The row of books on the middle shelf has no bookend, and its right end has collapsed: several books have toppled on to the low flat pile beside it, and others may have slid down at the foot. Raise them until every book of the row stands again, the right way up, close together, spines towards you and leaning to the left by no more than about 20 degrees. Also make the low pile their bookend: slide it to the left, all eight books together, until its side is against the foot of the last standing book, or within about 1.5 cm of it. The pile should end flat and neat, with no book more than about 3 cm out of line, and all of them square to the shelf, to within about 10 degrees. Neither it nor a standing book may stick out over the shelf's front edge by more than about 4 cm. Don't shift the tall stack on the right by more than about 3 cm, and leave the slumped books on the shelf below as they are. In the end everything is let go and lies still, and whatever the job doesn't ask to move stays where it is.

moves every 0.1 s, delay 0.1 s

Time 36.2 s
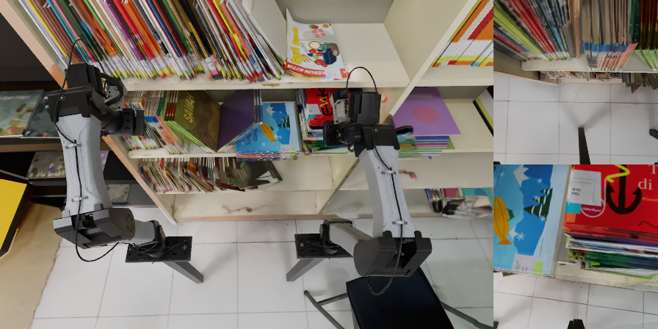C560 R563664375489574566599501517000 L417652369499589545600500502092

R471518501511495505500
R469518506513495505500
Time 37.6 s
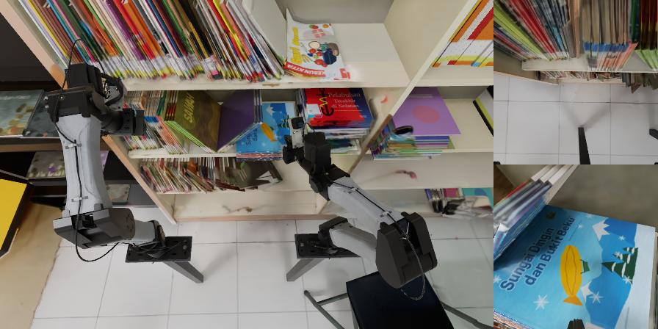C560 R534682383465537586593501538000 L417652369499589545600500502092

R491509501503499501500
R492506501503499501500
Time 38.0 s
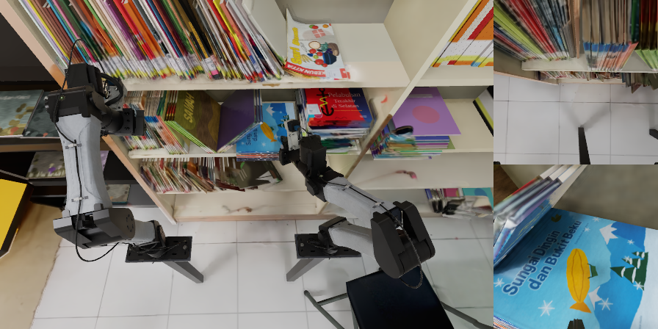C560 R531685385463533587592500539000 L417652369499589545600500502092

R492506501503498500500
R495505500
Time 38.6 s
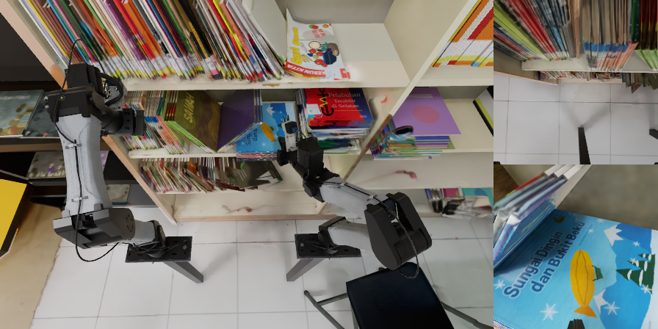C560 R530687385462532587592500540000 L417652369499589545600500502092

R497499498
R498500499
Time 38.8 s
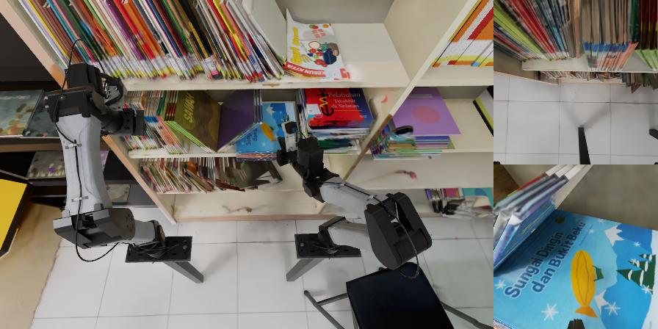C560 R529687385461531587591500541000 L417652369499589545600500502092

hold
hold
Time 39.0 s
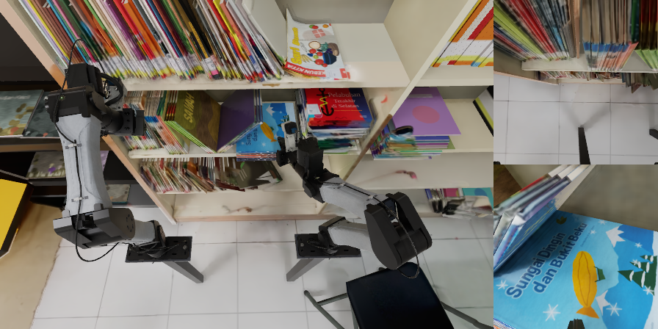C560 R529687385461531587591500541000 L417652369499589545600500502092

hold
hold
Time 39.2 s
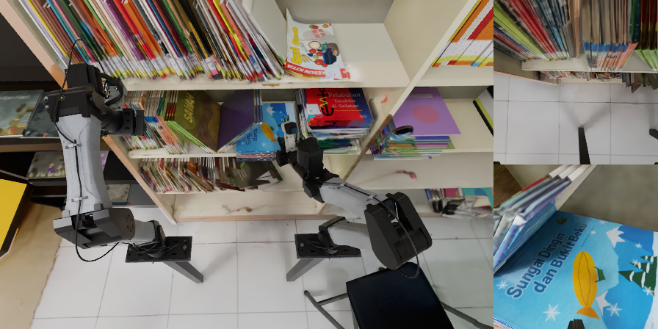C560 R529687385461531587591500541000 L417652369499589545600500502092

R494503512502498501500 L503506500504506503500
R488505525504495503500 L505512501508513507500
R484510533503493502500 L507514499511518510500
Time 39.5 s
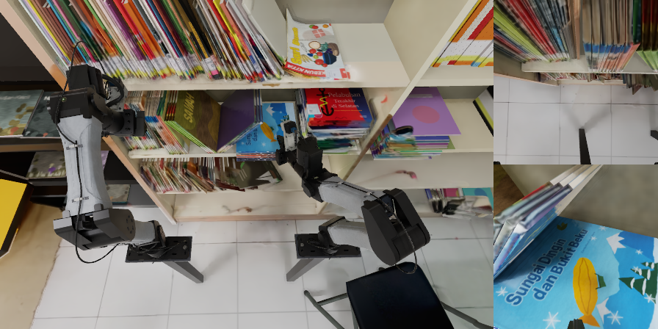C560 R528687387460527588591499542000 L417654369499588547600501501092

R482505537504491503500 L510512498512522511500
R480495540507490504500 L513512498512523511500
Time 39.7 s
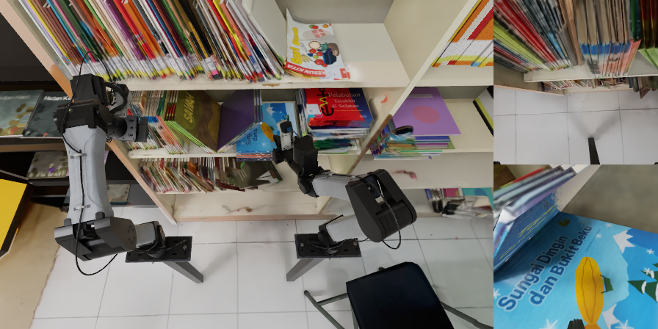C560 R525692392458527586590500544000 L417657370498585552600506494092

R479493540508489505500 L514513499512524511500
R476495536507487505500 L515514499511525511500
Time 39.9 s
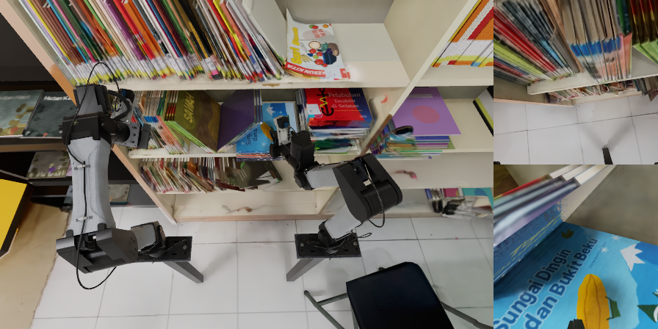C560 R522692398454523586588500548000 L418660370498582558598514485092

R474495532506485504500 L516514499512526511500
R470492525506483504500 L516514500512526511500
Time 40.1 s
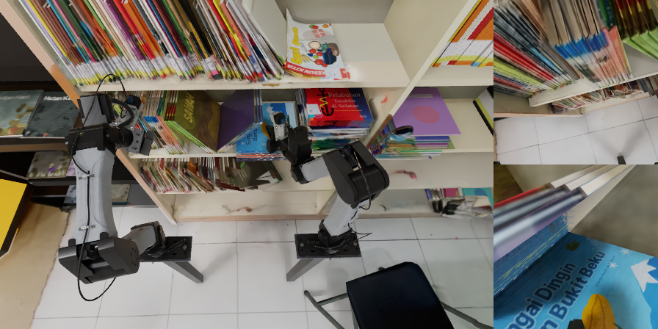C560 R518693404448520583585501552000 L420663370499578563595521475092

R468488520506481504500 L516514500512526511500
R466485515505480504500 L516513500512526511500
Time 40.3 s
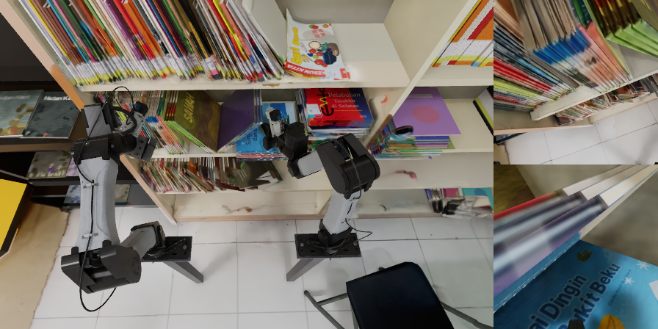C560 R514693407442517579581501559000 L421666370502574567590528466092

R465484511504480504500 L516513500512526511500
R466480507502481505500 L515513500513525511500
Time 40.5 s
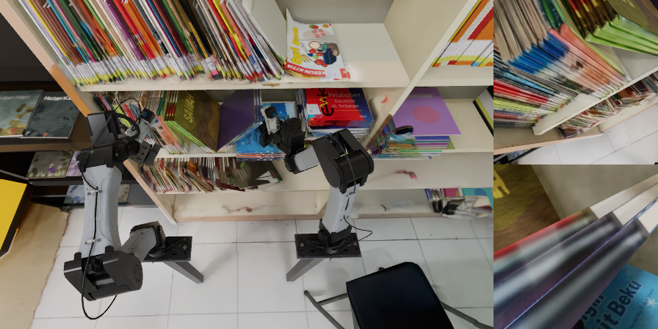C560 R508692409434515574575501566000 L423669370506570571583535457092

R466479505500483504500 L515513500513525511500
R463475503500483505500 L516513499513526511500
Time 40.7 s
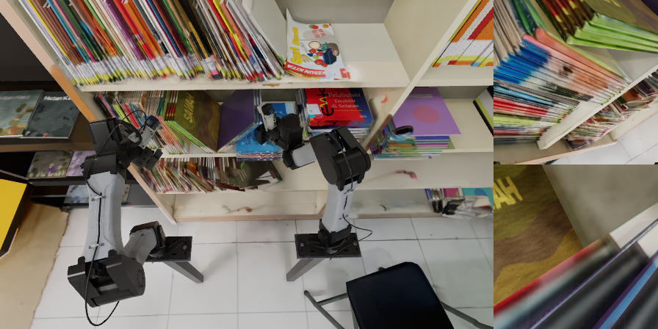C560 R505692411430515570571502570000 L424672370510566574576543451092

R456466500501482507500 L516513499513526511500
R451466497501482507500 L516513499513526511500
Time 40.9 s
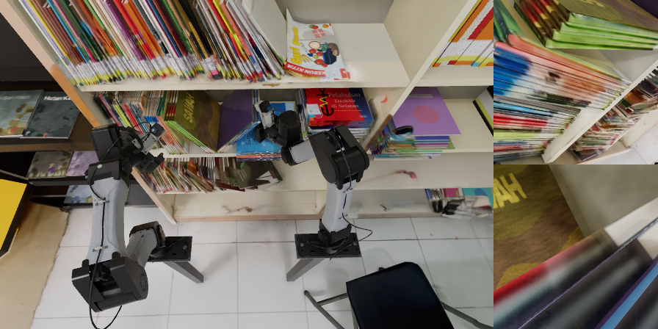C560 R502692413427516567568504573000 L426675371515562577567550446092

R449467495501482507500 L517512499513526511500
R451473494500484506500 L517512499514526511500
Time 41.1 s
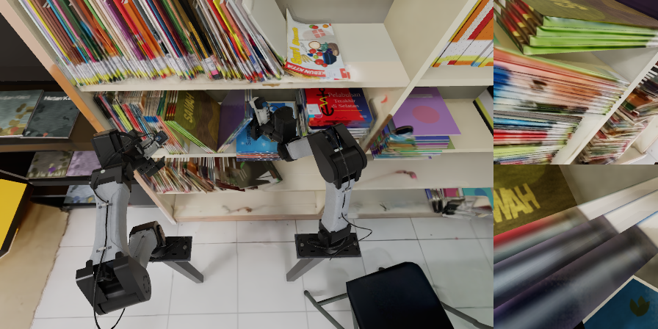C560 R496689413423515562564506577000 L427678371520559578558557442092

R455478494499486505500 L517512499515527511500
R459483494499488504500 L517512498514527511500
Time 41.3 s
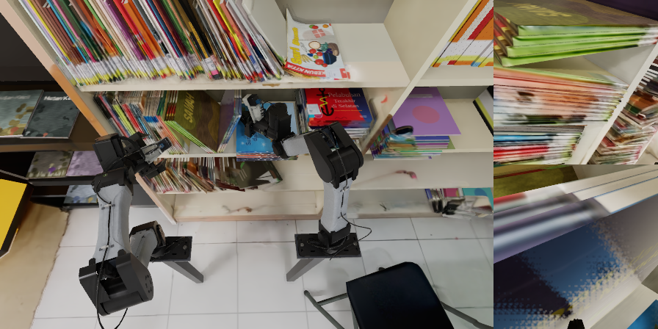C560 R490686413420514558559507580000 L428681371525556579548564440092

R463486495499489503500 L518511498514526510500
R473489495499491503500 L515506498511520507500
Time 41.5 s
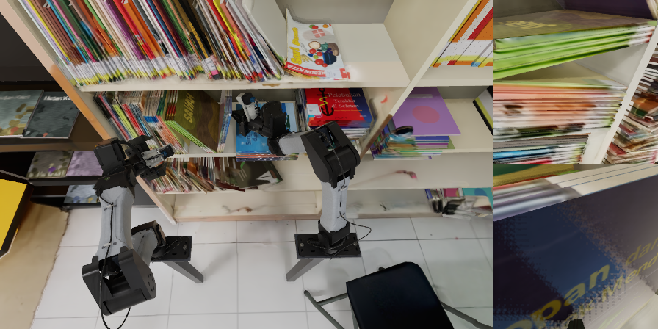C560 R485685412417513555556507583000 L430684371531552580537571440092

R478491497498493502500 L514507498510519506500
R482494500498495502500 L513507499510518506500
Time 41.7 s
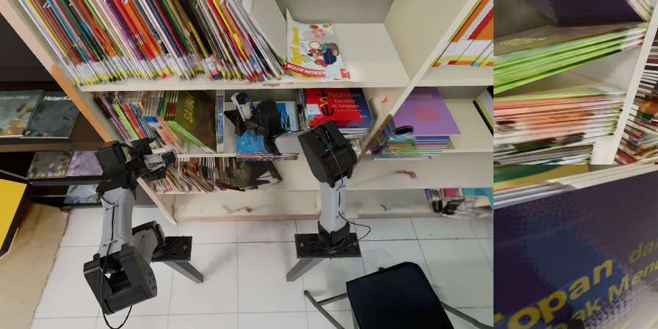C560 R481684411415513551553507585000 L431685371535549579528576441092

R483494502498497502500 L512508499509517506500
R488495502498497502500 L510504498507513504500
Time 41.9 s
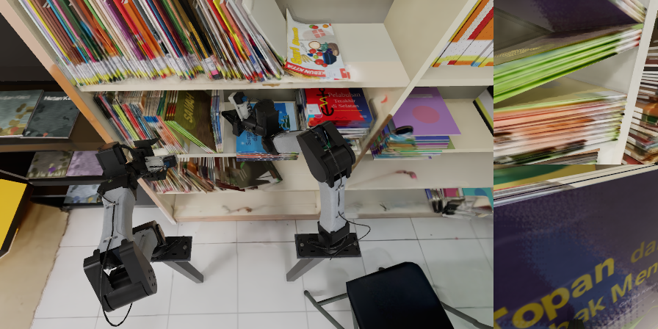C560 R478684411414513550551508586000 L432687371539548579520579442092

R489495503498498501500 L509502498507512503500
R490495505 L508503499507512503500
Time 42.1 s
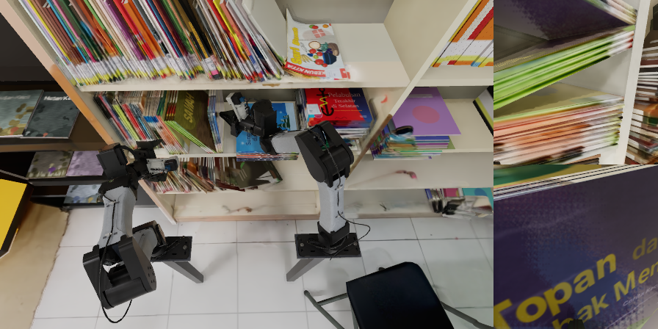C560 R477684410414514549550508586000 L433688371542547578515581443092

R488494504 L509505499507513503500
R488495504499498501500 L509506498507513504500
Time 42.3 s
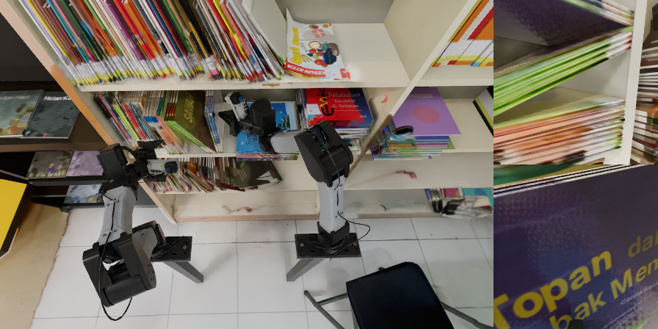C560 R476684410413514548549508587000 L434689371545546577511583445092

R490495505 L508503498507511503500
R493495505 L507500498505508502500
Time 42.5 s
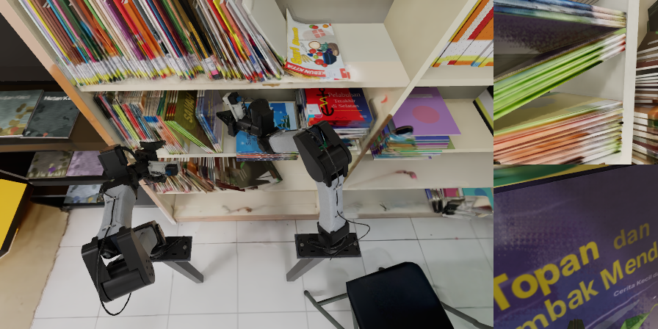C560 R474684410413514547549508587000 L434691371547545575506584446092

R495495505 L506498498504506500500
R496495505 L505497499503505499500
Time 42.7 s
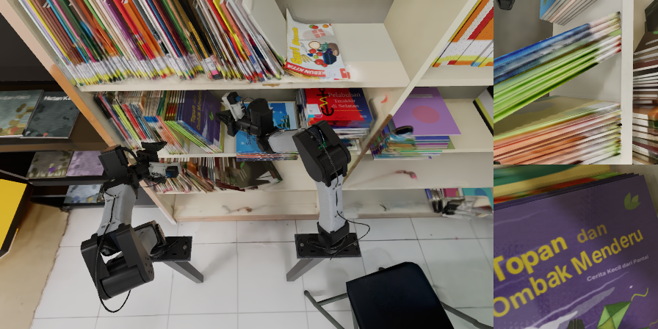C560 R474684410413514547548508587000 L435692371549545575503584447092

R496495505 L504497499502504498500
R496495505 L504497499502503498500
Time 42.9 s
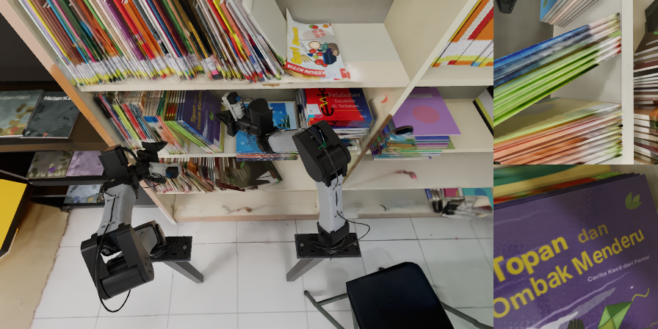C560 R473684410413514547548508587000 L435692371550545574502585447092

R497495503 L503497499502502499500
R499497502 L502498499
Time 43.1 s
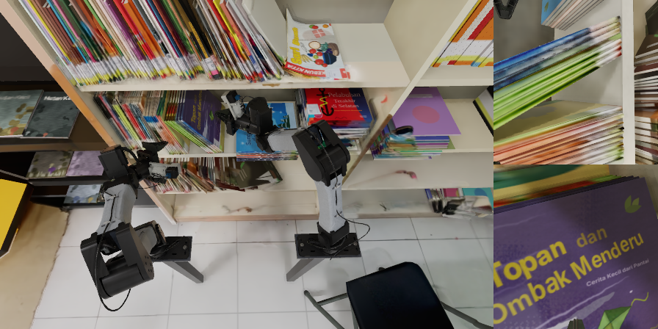C560 R473683411413514547548508587000 L436692371551544574502585448092

hold
hold
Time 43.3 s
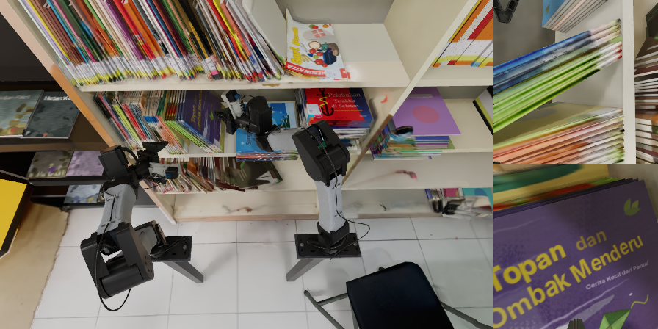C560 R473682411413513547548509587000 L436691371552543574502586448092

hold
hold
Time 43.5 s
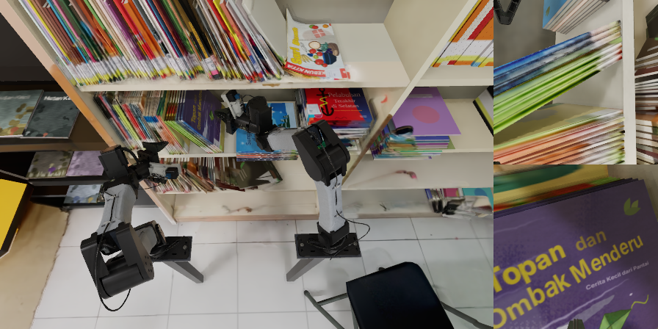C560 R473683411413514547548509587000 L436691371552543574502586448092

hold
hold
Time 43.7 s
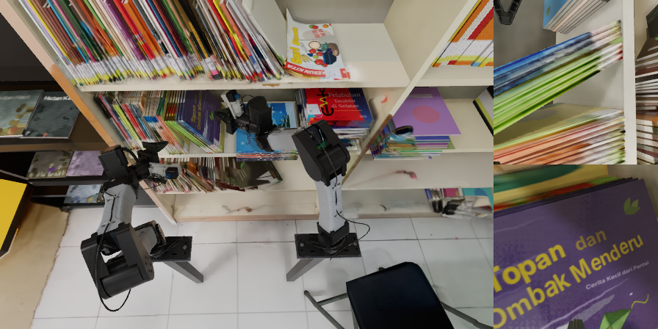C560 R473683411413514547548510587000 L436691371552543574502586449092

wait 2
R512502491506499495540 L501501500
R524503482511499489540 L503502500500501500500
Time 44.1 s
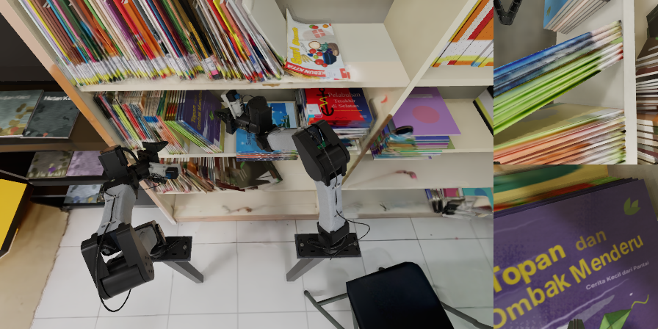C560 R473683411413514547548509587008 L436691371552543574502586449092

R524503482510499490540 L503502500
R529492479516499488540 L506503501
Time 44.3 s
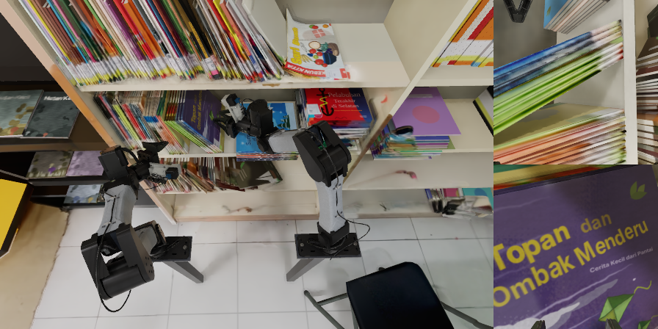C560 R475687408413518546547506588044 L436691371552543574502586449092

R535487478520498487540 L510504501500502501500
R530488481517499489523 L509504501
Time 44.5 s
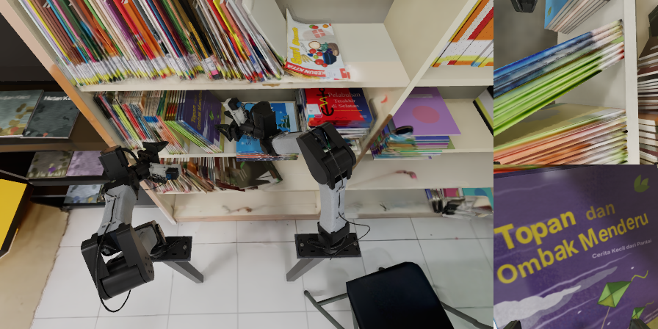C560 R478687405414521546547498588076 L437691371552542574501587450092

R531490481518498488508 L511506501499501500500
R535496476519498486500 L514506502500501500500
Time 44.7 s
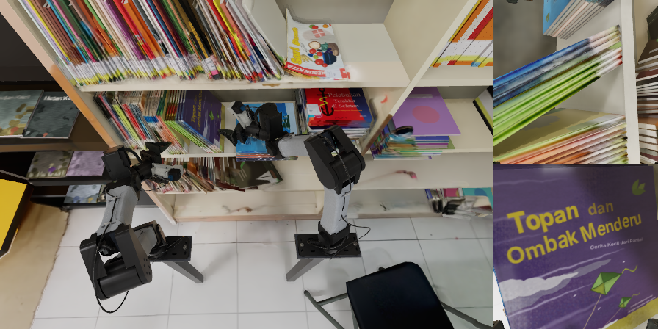C560 R482686403414522547545489588090 L438692371553542574499587451092

R530497480516498488500 L511507500
R531495481518498488500 L513508501499500500500
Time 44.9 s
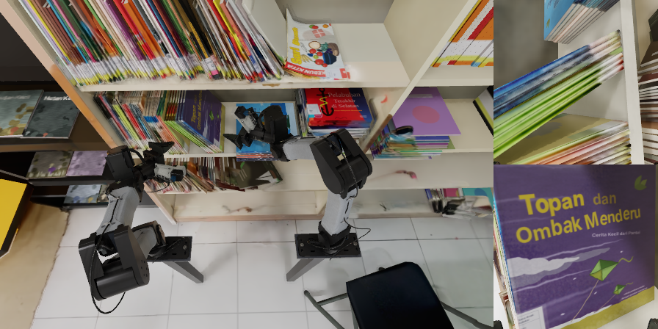C560 R487686400415525547543480588091 L441692371555541573498588453092

R534498478519498486500 L516508502500501501500
R530500481515498488500 L514507501
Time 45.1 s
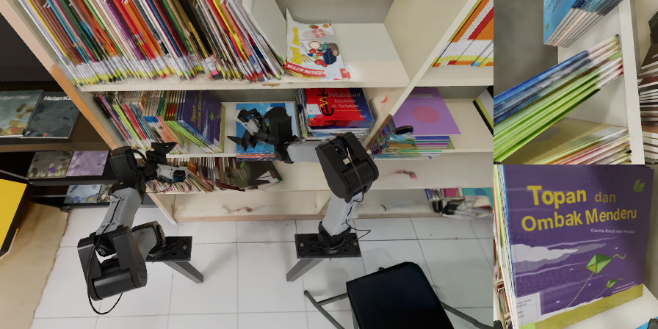C560 R491686397416526548541472587091 L443693372556540573496589454092

R532500481517497488500 L514509502498500500500
R536503479519497487500 L518510503500501501500
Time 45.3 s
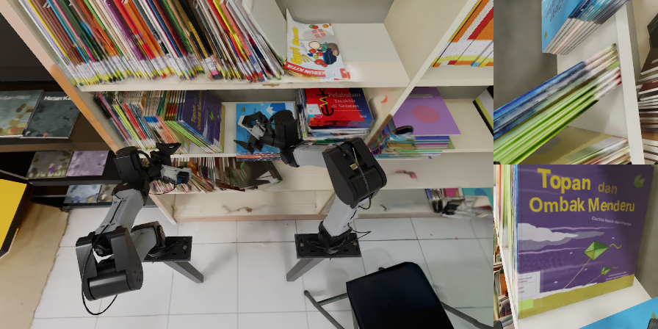C560 R496687395418528549538463585091 L446694372557539572494589456092

R531504481515497488500 L516511502
R531505482516496488500 L517514502497501500500
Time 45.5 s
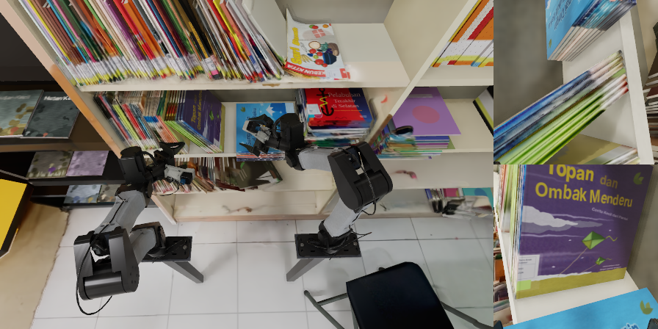C560 R501688393419529551535456582091 L449694372558537572492591459092

R535508481518496487500 L520514503499501501500
R532509482516496489500 L518514502
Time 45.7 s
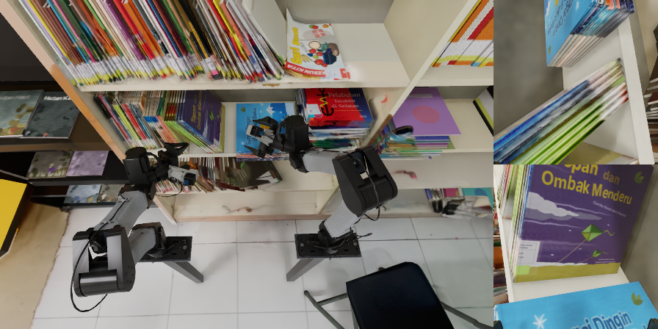C560 R505689391420530551532448580091 L452695372560536571490592461092

R532509482517495488500 L519516502497500501500
R534511481518494488500 L521514505499501501500
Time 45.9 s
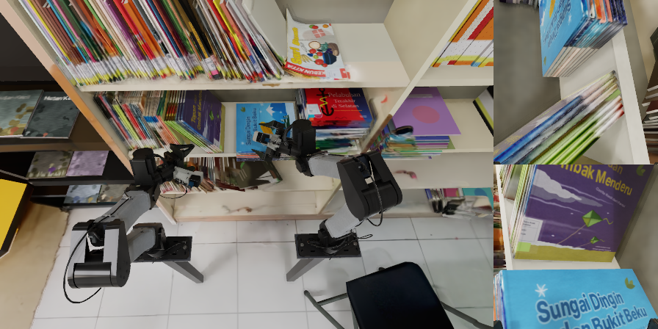C560 R511691389421531553528442576091 L456697372562537570489592462092

R532510482517495489500 L519515504499501501500
R531512482517494489500 L520517504498501501500
